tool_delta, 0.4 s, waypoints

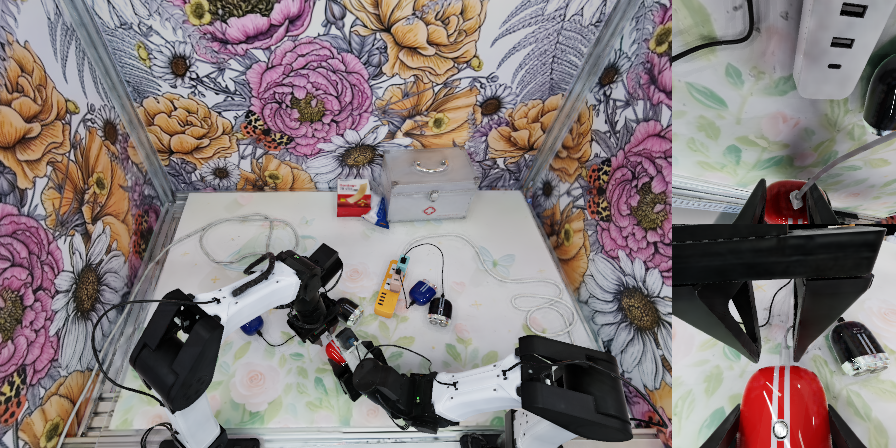R 13 816 316, -55 50 67, 76 -4 65, 57. L -28 806 352, 24 96 -13, 76 -10 64, 29. Camera 881, 0 76 65, 100 0 0

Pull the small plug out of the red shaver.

R500500500500500500459 L501505504498502501499
